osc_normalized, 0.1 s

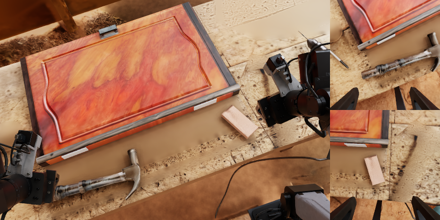R 248 -325 186, 49 6 -87, 10 -99 -1, 83. L 247 274 207, 42 -11 -90, -39 -92 -7, 76. Camera -1 -5 858, 43 -7 -90, -30 -95 -7

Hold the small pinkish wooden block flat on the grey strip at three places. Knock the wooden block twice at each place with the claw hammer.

[-0.013, 0.016, -0.076, 0.005, -0.026, 0.031, -0.80, -0.018, -0.055, -0.073, 0.023, 0.001, -0.110, -0.53]
